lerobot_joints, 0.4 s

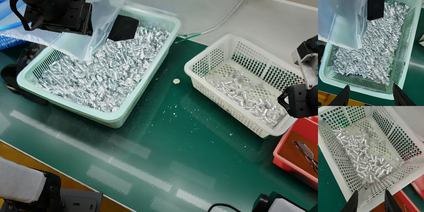R joints -28 64 47 -44 -25 -37, 270 -290 152, 60 17 -78, 28 -96 0, 37. L joints -7 80 92 -75 0 -1, 310 196 275, 45 -5 -89, -9 -100 1, 62. Camera -105 -29 611, 57 6 -82, 10 -99 0
{"right_j1.pos": -27.9, "right_j2.pos": 63.8, "right_j3.pos": 47.1, "right_j4.pos": -43.7, "right_j5.pos": -25.5, "right_j6.pos": -37.3, "right_grip.pos": 41, "left_j1.pos": -6.7, "left_j2.pos": 80.2, "left_j3.pos": 91.5, "left_j4.pos": -74.7, "left_j5.pos": -0.1, "left_j6.pos": -1.4, "left_grip.pos": 67}

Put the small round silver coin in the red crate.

{"right_j1.pos": -7.1, "right_j2.pos": 54.1, "right_j3.pos": 38.3, "right_j4.pos": -31.1, "right_j5.pos": -9.7, "right_j6.pos": -8.9, "right_grip.pos": 42, "left_j1.pos": -6.7, "left_j2.pos": 80.2, "left_j3.pos": 91.5, "left_j4.pos": -74.7, "left_j5.pos": -0.1, "left_j6.pos": -1.4, "left_grip.pos": 67}
